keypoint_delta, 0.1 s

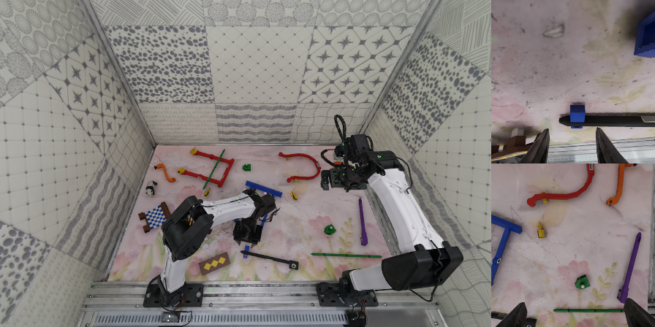R 331 637 430, 0 93 36, 100 0 1, 92. L 5 839 284, -6 96 -26, 97 0 -22, 46. Camera 881, 0 77 64, 100 0 0

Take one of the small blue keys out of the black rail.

R500500500 L502512498491501507518503500
